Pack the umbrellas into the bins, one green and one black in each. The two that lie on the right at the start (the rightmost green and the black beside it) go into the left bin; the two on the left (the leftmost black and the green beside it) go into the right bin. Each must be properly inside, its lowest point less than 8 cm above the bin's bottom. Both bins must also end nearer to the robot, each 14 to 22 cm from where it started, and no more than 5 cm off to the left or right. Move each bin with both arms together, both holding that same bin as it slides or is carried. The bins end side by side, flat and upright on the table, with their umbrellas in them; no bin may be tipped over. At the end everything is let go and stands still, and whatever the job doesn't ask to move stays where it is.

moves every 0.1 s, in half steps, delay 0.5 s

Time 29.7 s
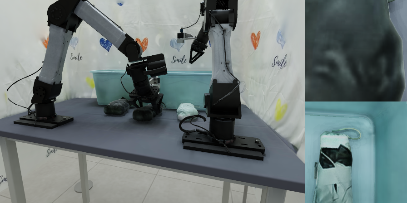C512 R552496473463589528522480595076 L502546423521590537587500451064

L486490494
L484474488
L482456483
L481448481
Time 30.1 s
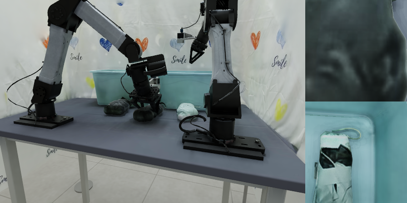C512 R552496473463589528522480595076 L502546423521590537587499451064

L482442483
L489444485
L498446488500500494490
L508448491501498489490
L512450492500498487490
L515450493500500487490
L517450493500500487490
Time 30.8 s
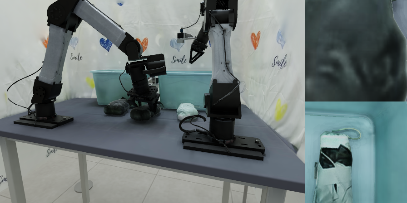C512 R552496473463589528522480595076 L498545422515592537587505452063

L517456495502500487490
L511470496501500491490
L503490501
L499502504
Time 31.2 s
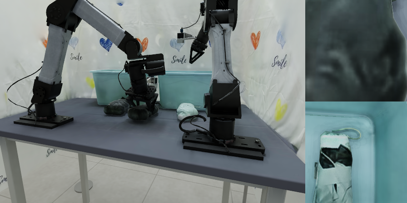C512 R552496473463589528522480595076 L497544422514592536587506452063

L499504504
L501504504
L502504506
L501504504
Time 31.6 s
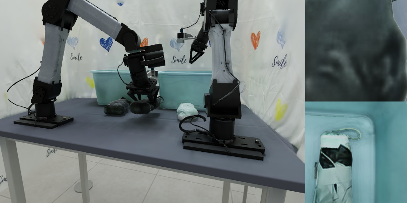C512 R552496473463589528522480595076 L499538420520591536587500451063

L501504504
L501504502
L501504502
L501506502
L500506500
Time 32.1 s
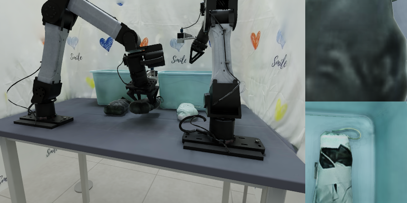C512 R552496473463589528522480595076 L499538421519591536588501452063

L500506500
L500506500
L500506500
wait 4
L500480500
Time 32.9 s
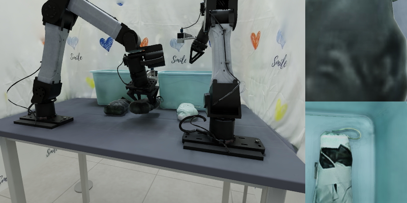C512 R552496473463589528522480595076 L499538421519591537588501452063

L500460500
L498432501
L490410503
L482406504
L472398505500506500490
L464394505501514502490
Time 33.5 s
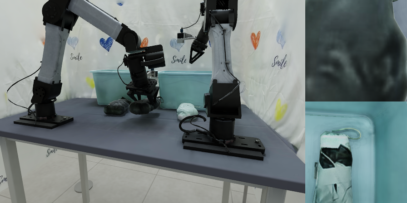C512 R552496473463589528522480595076 L499538421519591537588501452063

L460390506501522502490
L464416507501518502490
L463418510501520502490
L459418511499522504490
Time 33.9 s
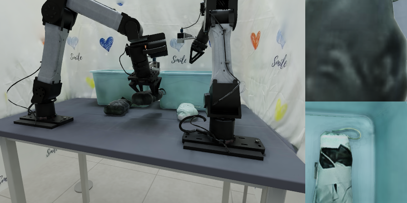C512 R552496473463589528522480595076 L501528421520591537588500452063

L459406511499524504490
L467420508498520501490
L462424519498520501490
L455432531497524503490
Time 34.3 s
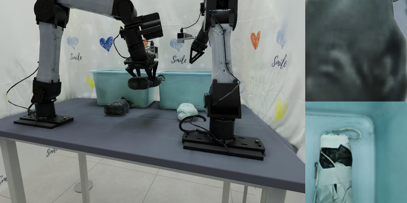C512 R552496473463589528522480595076 L498514421523590536584500445063

L458440532497522503490
L462444539496532499490
L465454541496546499490
R481500493499510503519 L467468555497552499490
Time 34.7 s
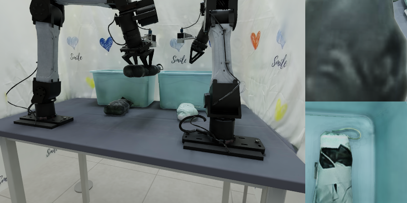C512 R552496473463589528522480595076 L495503423525590536578503438063

R463500484499518503519 L470478562497556499490
R443494474502530506510 L478490562497558499490
R424470474509538503500 L486492561499558496490
R421458477516544503500 L492492559498560494490
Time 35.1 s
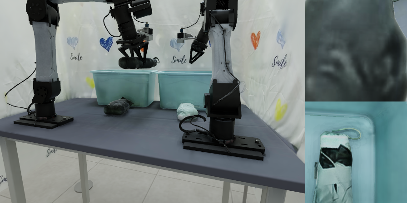C512 R552496473463589528522480595076 L490496431526590534572505431063

R424460485516550505500 L493488557499560490490
R429472487513554506500 L496484558498560488490
R431476488511556507500 L498484559500560487490
R431476488511556509500 L502482560500560487490
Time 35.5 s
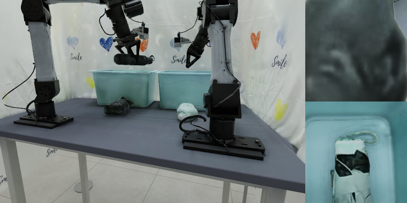C512 R546501469463590524530487595094 L483494444528592529558507419063

R433474488513558508500 L506484563500562487490
R435472487513558508500 L505486561498562488490
R435470487513560508500 L500488559498562488490
R435474487514560510500 L499492555496564489490
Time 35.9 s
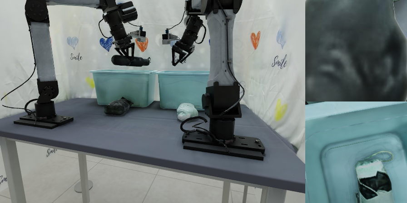C512 R532499462467589532546486587094 L477495458531593522541508409063

R436476485514562510500 L498498551496566489490
R438480484514564512500 L499508542496568489490
R439482486514566512500 L499518536496568487490
R441488487517564513500 L502534525493552485490
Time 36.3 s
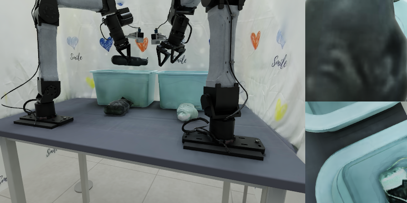C512 R518499456473588538564486576094 L474494472534593516521509403063

R441494487517562513500 L504544520493538483490
R442508489514558512500 L509556510495524483490
R441516492512556511500 L516568505495516483490
R441528494511556509500 L521576500494512481490
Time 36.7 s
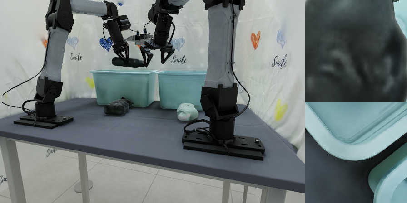C512 R505500450481588543579488560094 L470497485535593508496510401063

R443530493514554510500 L525570500498508480490
R443524491516554512500 L526568502499506477490
R441520494517552513500 L526564502501506477490
R439520494517552513500 L526562502501506477490
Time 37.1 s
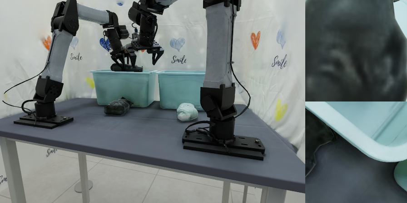C512 R493501443488586549591489541094 L467506491534594501481508402063

R439520494517550513500 L528560502501504477490
R462504500516540510500 L528536502501504477490
R468502500516538510500 L527536500500504479490
R471500501515534508500 L527536500498504480490
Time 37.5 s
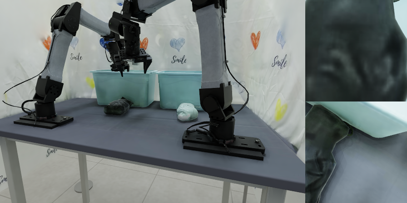C512 R483511438498587550597490522094 L466522490533595497478505402063

R468502500514532506500 L523542495496504480490
R475500500512524505500 L522534489492504482490
R483498499511522503500 L522526489492504482490
R487494504513520502500 L522518491494504481490
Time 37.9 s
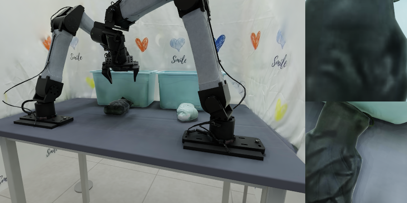C512 R473517434504586551600493504094 L467532491534594499478507403063

R484492503513518502500 L520518489494504481490
R484496501513514500500 L519520486493504483490
R489494504513514500500 L519516486491504484490
R489492506513512500500 L519514486491504484490
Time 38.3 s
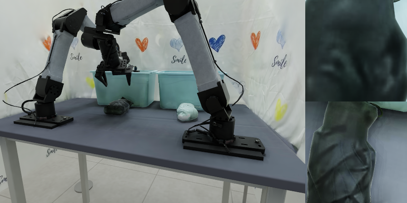C512 R468521433508586551600496492094 L467539492535594500478509403063

R489492506513512500500 L518516484491504484490
R487492504512512498500 L515520482491504484490
R491490505512510498500 L513518481489504487490
R496488508512506498500 L511516482490504488490
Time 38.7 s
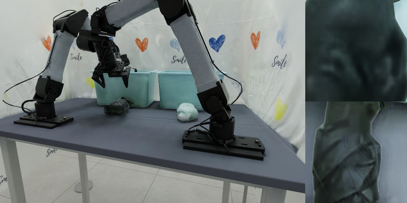C512 R466522431510585551599497486094 L467542492535593502478510403063

R501484510512506498500 L508514480490504488490
R501484510511504496500 L508512480490504488490
R501484510511504496500 L508512480488504489490
R501484510511502496500 L508512480489504491490
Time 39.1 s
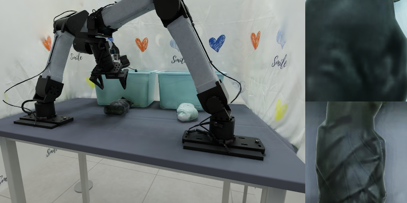C512 R464524431511585551598498482094 L468543493537593502478511403063

R501486508510502497500 L507510481489504491490
R500492506506502498500 L507508481492504494490
R499494504 L503506484492502496490
L502504487494502500490
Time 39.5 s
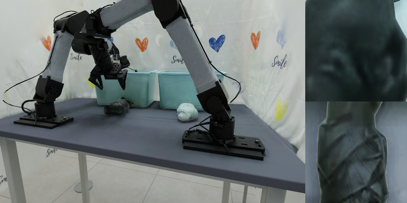C512 R463524430512585551598498480094 L469544493538592502478511403063

L501504489
L499502492
L498502494
L496502495
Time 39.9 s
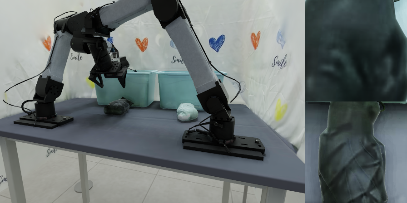C512 R463522432513583555598498479094 L470544492542591500478510403063

L496502495
L497502497
L497502497
L496502499
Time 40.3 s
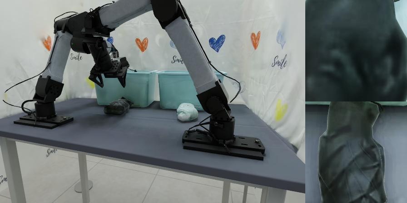C512 R463522432514582555598498479094 L470545491543590499477509403063

hold
hold
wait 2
R501518508 L498500501502500499519
R504536518 L498500501502500499519
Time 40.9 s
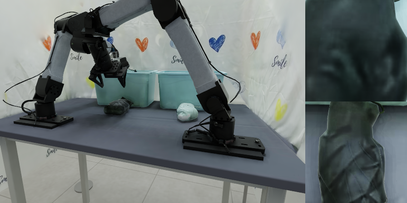C512 R463522432514582555598498479094 L470545491543590498477508403063

R506560532 L498500501502500499517
R509580541
R508582544 L504478507
R503574541 L505460509
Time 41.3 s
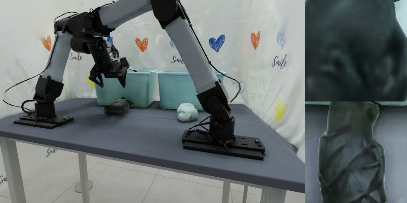C512 R463522432514582555598498479094 L470545491543590497477508403063

R498560534 L505430509
R497552530 L506402511505500496500
R498542521 L508400512509500495500
R502540518 L507388508509500495500
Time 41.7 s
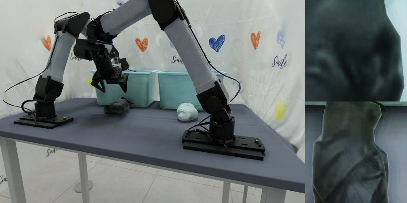C512 R464529436515582555597497478094 L469545490541591496477506403080

R503540516 L503384503509500495500
R504540518 L504380505509498495500
R505538515 L503374503509498495500
R506536513 L500372500507498496500
